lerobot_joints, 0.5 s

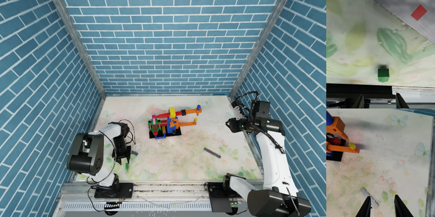R joints -15 62 68 -61 -18 -22, 275 -322 259, 60 14 -79, 23 -97 0, 30. L joints -6 92 48 -71 7 -17, 141 268 49, -43 -7 -90, 19 -98 -2, 41. Camera -123 35 861, 64 0 -77, 0 -100 -1
{"right_j1.pos": -14.8, "right_j2.pos": 61.9, "right_j3.pos": 68.4, "right_j4.pos": -61.1, "right_j5.pos": -17.7, "right_j6.pos": -22.5, "right_grip.pos": 32, "left_j1.pos": -6.4, "left_j2.pos": 91.6, "left_j3.pos": 47.7, "left_j4.pos": -70.8, "left_j5.pos": 6.8, "left_j6.pos": -16.6, "left_grip.pos": 44}

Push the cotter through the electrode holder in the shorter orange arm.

{"right_j1.pos": -14.8, "right_j2.pos": 61.9, "right_j3.pos": 68.4, "right_j4.pos": -61.1, "right_j5.pos": -17.7, "right_j6.pos": -22.5, "right_grip.pos": 32, "left_j1.pos": -7.3, "left_j2.pos": 92.4, "left_j3.pos": 44.1, "left_j4.pos": -63.8, "left_j5.pos": 7.2, "left_j6.pos": -17.5, "left_grip.pos": 43}
